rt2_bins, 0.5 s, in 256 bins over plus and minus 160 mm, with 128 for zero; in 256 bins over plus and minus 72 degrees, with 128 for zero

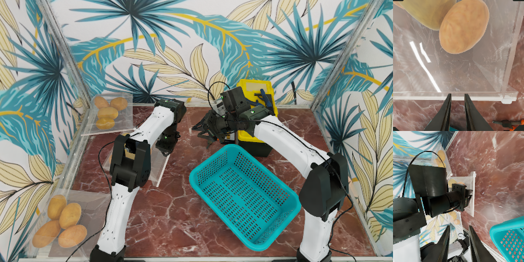R 401 40 233, 24 74 -63, -22 -59 -78, 29. L 425 164 64, -4 13 -99, 95 -29 -8, 21. Camera -118 68 875, 63 -3 -78, -1 -100 3

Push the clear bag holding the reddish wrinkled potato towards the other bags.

0 128 129 128 128 128 128 174 97 156 179 126 129 131 147
